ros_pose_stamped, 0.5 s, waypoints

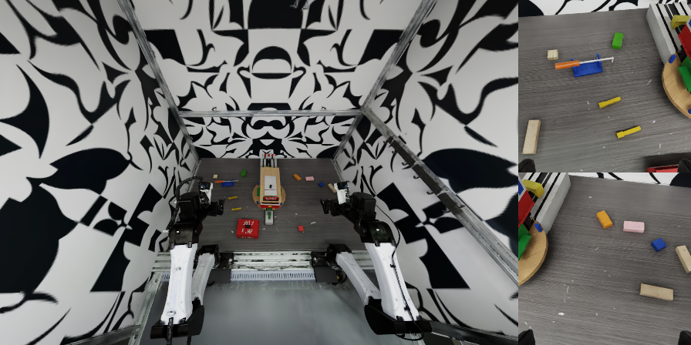R 220 -281 265, 78 13 -61, 18 -98 1, 91. L 221 289 274, 80 -14 -59, -16 -99 2, 91. Camera -116 79 904, 62 -1 -78, -1 -100 1
right_pose: {position: {x: 0.2200, y: -0.2809, z: 0.2650}, orientation: {x: -0.894, y: -0.085, z: -0.440, w: 0.034}}
right_gripper: {position: 0.0910}
left_pose: {position: {x: 0.2206, y: 0.2892, z: 0.2738}, orientation: {x: 0.889, y: -0.066, z: 0.450, w: 0.043}}
left_gripper: {position: 0.0910}

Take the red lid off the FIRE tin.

right_pose: {position: {x: 0.1881, y: -0.2732, z: 0.3089}, orientation: {x: -0.887, y: -0.103, z: -0.447, w: 0.053}}
left_pose: {position: {x: 0.1866, y: 0.2704, z: 0.3123}, orientation: {x: 0.883, y: -0.111, z: 0.452, w: 0.059}}
